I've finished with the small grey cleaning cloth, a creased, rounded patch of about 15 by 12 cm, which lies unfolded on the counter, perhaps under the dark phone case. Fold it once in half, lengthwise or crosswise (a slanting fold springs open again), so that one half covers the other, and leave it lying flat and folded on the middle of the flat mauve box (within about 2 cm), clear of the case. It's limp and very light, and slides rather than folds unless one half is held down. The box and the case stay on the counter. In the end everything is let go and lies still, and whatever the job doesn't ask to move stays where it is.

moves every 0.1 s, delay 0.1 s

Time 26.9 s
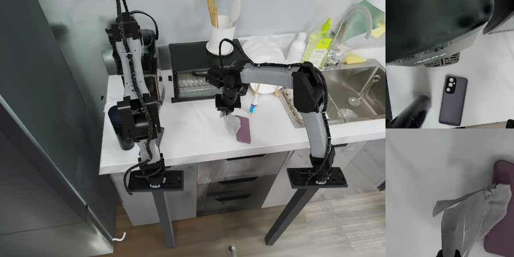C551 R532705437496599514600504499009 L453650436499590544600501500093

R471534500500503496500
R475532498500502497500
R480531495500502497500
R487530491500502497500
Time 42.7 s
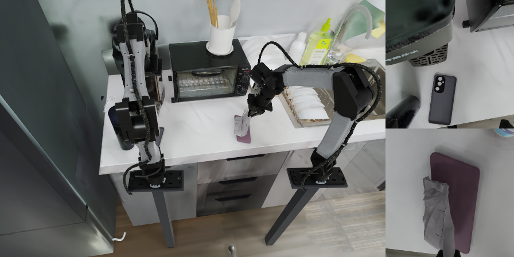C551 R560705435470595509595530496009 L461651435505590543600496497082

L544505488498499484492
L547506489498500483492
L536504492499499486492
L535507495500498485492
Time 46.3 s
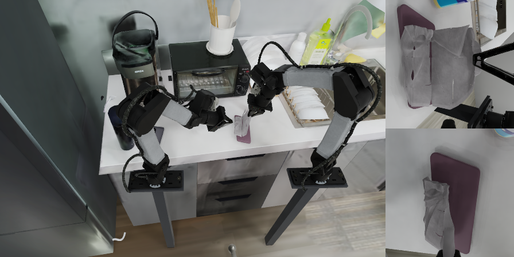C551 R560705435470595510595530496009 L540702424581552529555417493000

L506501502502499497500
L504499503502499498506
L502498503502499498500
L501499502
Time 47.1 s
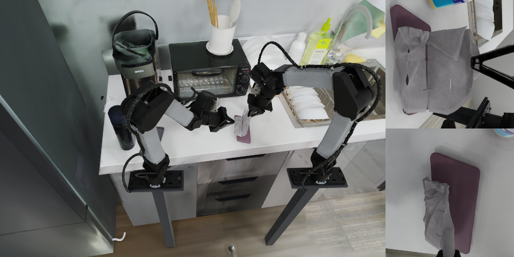C551 R560705435470595510595530496009 L542702425582549529553416492000

hold
hold
hold
hold
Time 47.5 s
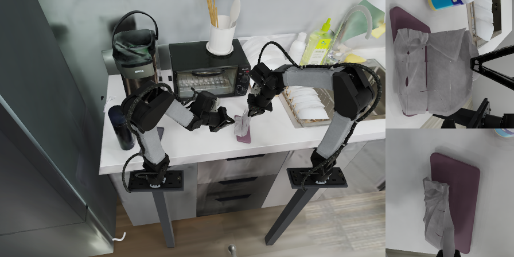C551 R560705435470595510595530496009 L542702425582549530553416492000

L503502501
L506504502
L513507506
L520506510
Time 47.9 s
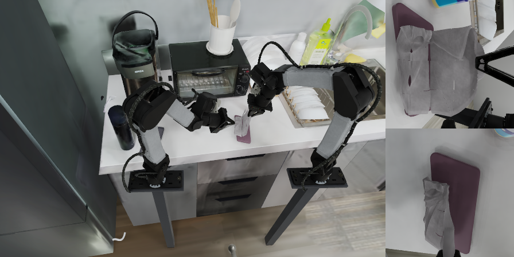C551 R560705435470595510595530496009 L543705425582550529554416493000

L525504514
L528500517503499497500
L526498518504499497500
L524498518503499497500
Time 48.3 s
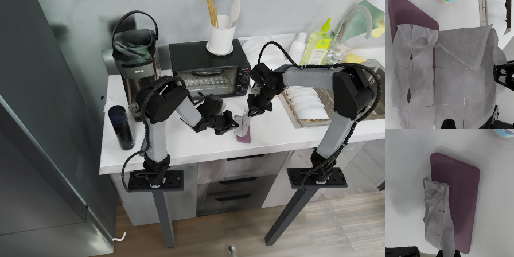C551 R560705435470595510595530496009 L550711427581552528556417493000

L517495520503499497500
L511493522503499497500
L503491523502499497500
L498492524502500498500
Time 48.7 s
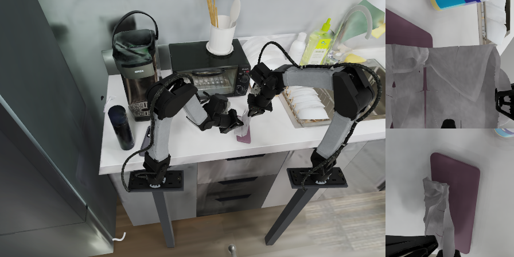C551 R560705435470595510595530496009 L554712431581551529555417493000

L494492525
L494494523
L496496521
L498498522
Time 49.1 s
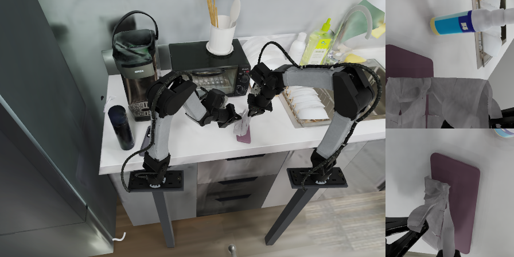C551 R560705435471595510595530496009 L552710438581549531554416493000

L501497524
L504495525
L507494524502502499500
L509493523502503499500
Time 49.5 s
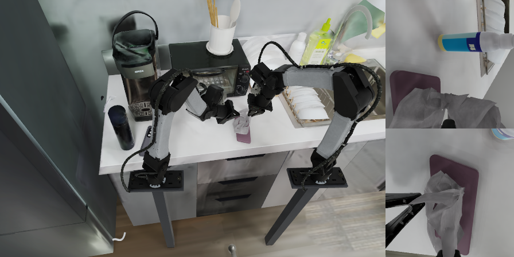C551 R560705436471595510595530496009 L552712445580551531555417494000

L504491515502503499500
L499488508502503498500
L489483495501503498500
L483479487501503498500
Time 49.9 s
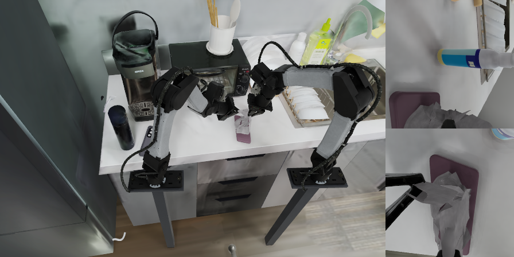C551 R560705436471595510595530496009 L552712449580551531555417494000

L483478486501503498500
L484476487502503498500
L486481489502503499500
L485487488
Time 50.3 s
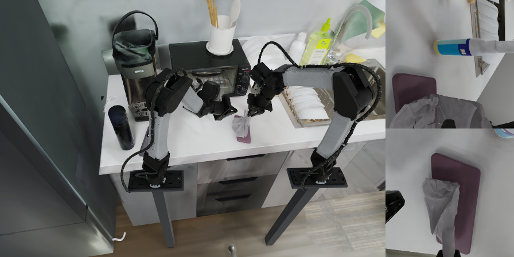C551 R560705435470595510595530496009 L548707445581549531554416493000

L487488489
L489489491
L491490493
L491491495
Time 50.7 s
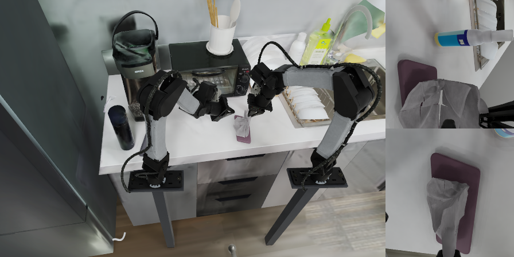C551 R560705435470595510595530496009 L544705442581550531554416493000

L491491494
L491490493
L491489494
L494490496
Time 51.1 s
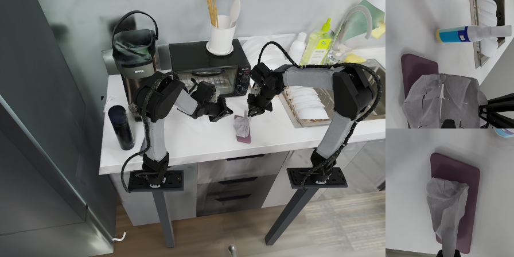C551 R560705435470595510595530496009 L542704440581550530554416493000

L495493498
L496495498
L496495498
L496495498
L497494498
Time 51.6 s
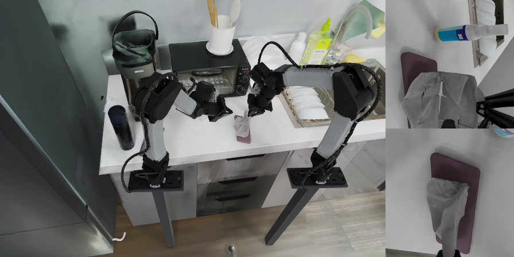C551 R560705435470595510595530496009 L542703440581550530554416493000

L498494499
L499496499
hold
hold
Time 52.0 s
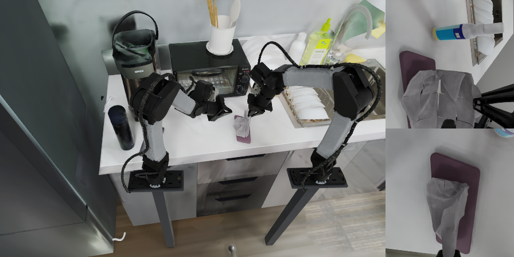C551 R560705435470595510595530496009 L541702439582549529554416492000

hold
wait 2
L503500497499496499500
L506501494499492498500
L512503487497485497500
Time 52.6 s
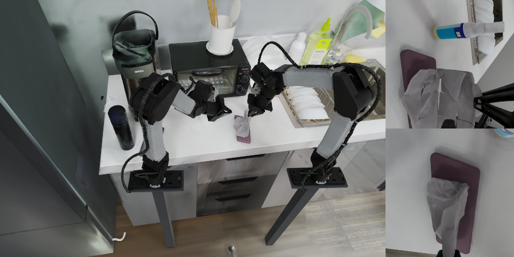C551 R560705435470595510595530496009 L541702439582550530554416493000

L517504482496478495500
L520503482495472494500
L518501487496467492500
L515498493496465491500
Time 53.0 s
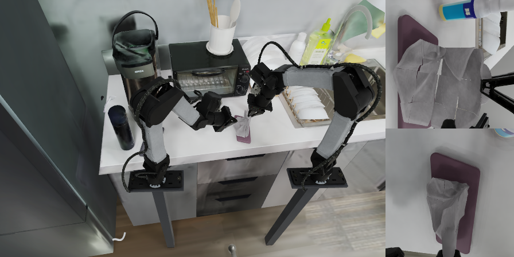C551 R560705435470595510595530496009 L547706428578551537554416504000

L513499496496464491500
L510505506496469493500
L509510514497475495500
L510509524499482496500
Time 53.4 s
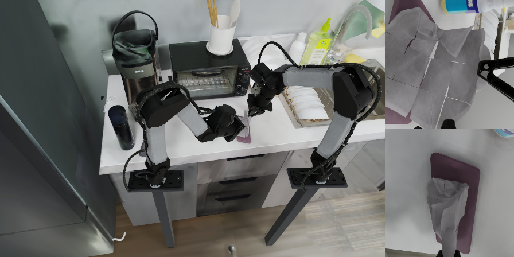C551 R560705435470595510595530496009 L553707422570550552547414519000

L514505526501487496500
L515503524501491497500
L514503524502493497500
L511499525502494497500
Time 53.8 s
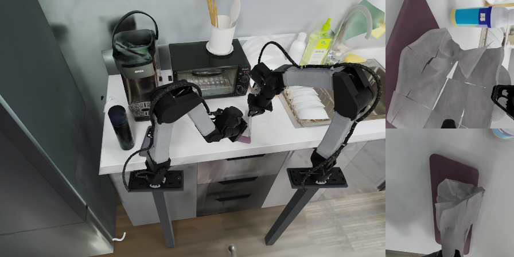C551 R560705435471595510595530496009 L557711427565550557545414525000

L507501524502495498500
L505502519501496499500
L505503514
R498498500 L504501508
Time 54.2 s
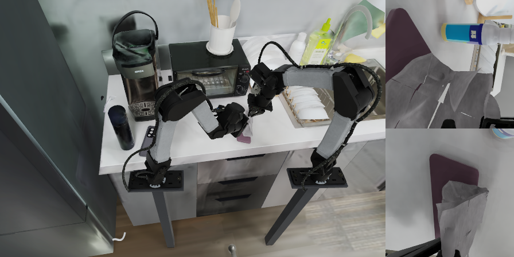C551 R560705435471595510595530496009 L559710433564548560542413526000

R498496500 L502499505
R495490500 L499493504
R493485500 L497488504
R490480500 L494480504
